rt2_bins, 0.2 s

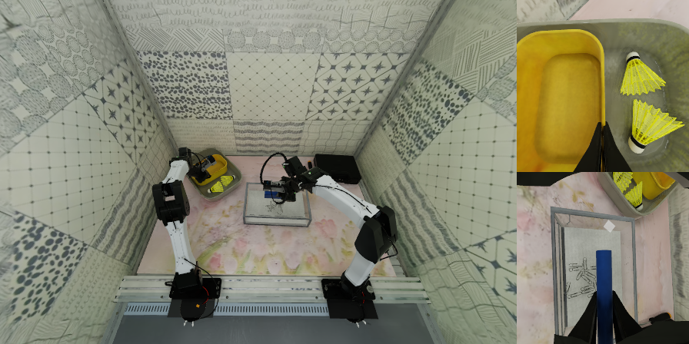R 348 -36 170, 26 41 -87, 96 -5 26, 19. L 529 338 66, 38 -41 -83, -75 -66 -3, 4. Camera -101 56 872, 64 0 -77, 1 -100 0

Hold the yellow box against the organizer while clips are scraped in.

0 128 128 128 128 128 128 255 112 121 161 128 126 123 255
